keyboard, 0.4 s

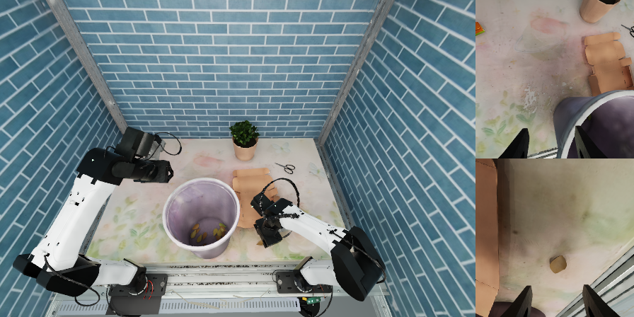R 116 836 274, -13 99 -6, 41 0 -91, 50. L -238 562 398, 20 85 50, 98 -17 -10, 44. Camera 883, 1 77 64, 100 -2 0

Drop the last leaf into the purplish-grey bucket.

R> a5 f27 w3 i1 q1 j1 L> f1 s1
